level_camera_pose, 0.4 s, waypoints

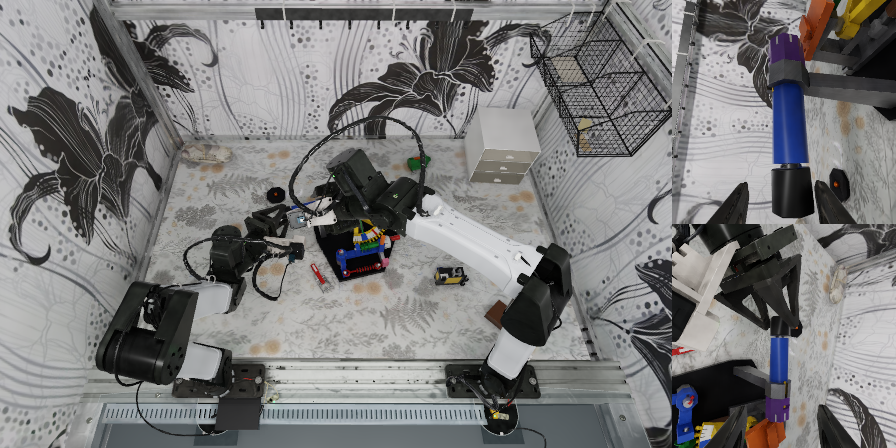R -40 653 436, -58 70 42, -22 -63 75, 50. L -135 747 474, 53 16 83, 6 97 -23, 44. Camera 903, -1 86 52, 100 1 0
R490663359442570542478437575050 L466687369553516583506597477044

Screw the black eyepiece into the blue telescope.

R490663359442570543478437574050 L463688366552518584506597475045
